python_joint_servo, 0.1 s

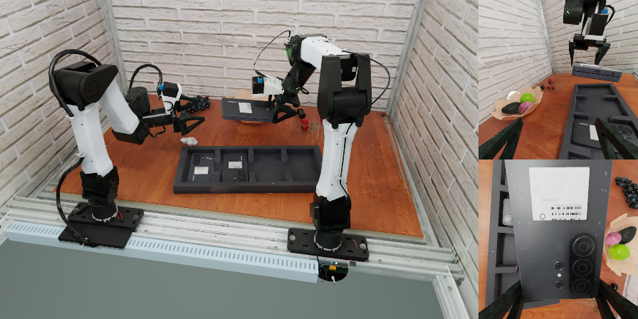R joints 18 98 93 -68 -23 -87, 337 -127 203, 14 44 -89, 93 25 27, 78. L joints -9 94 24 73 55 7, 322 111 192, 43 -90 4, -88 -43 -17, 91. Camera -601 -174 701, 80 13 -59, 16 -99 0
right.servo_j([0.307, 1.703, 1.622, -1.186, -0.395, -1.524])
right.gripper.move(0.078)
left.servo_j([-0.165, 1.634, 0.422, 1.276, 0.962, 0.118])
left.gripper.move(0.091)

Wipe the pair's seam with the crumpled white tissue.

right.servo_j([0.351, 1.661, 1.423, -0.717, -0.359, -1.525])
right.gripper.move(0.038)
left.servo_j([-0.132, 1.671, 0.645, 0.691, 0.825, 0.332])
